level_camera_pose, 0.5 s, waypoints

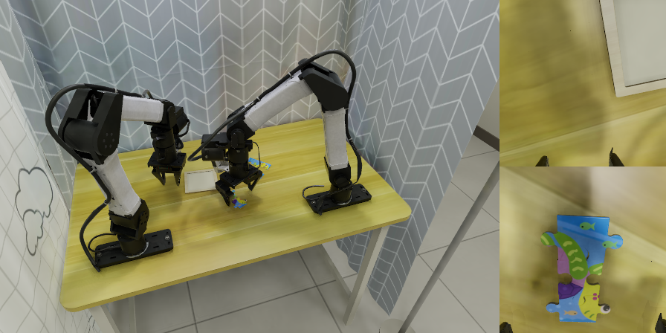R -33 717 752, 0 100 2, 70 -1 71, 91. L -244 685 775, -1 100 -2, 100 1 -6, 38. Camera 752, 0 63 78, 100 0 0
R492679438500600502570499571091 L439671444499600498600501494038

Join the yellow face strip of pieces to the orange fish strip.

R496674461496600503497497600092 L439671444499600499600501493037
